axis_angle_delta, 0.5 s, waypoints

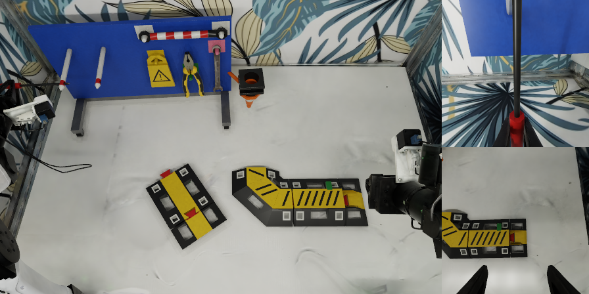R 249 -316 219, 58 -1 -82, -1 -100 0, 63. L 487 503 240, 100 3 -8, -8 0 -100, 12. Camera -10 -2 861, 48 2 -88, 1 -100 -2

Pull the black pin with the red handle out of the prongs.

right position: 0.0 0.0 0.0; gripper: 6.3
left position: -0.3 2.9 -0.3; rotation: -0.37 0.70 0.61 1.3; gripper: 0.0
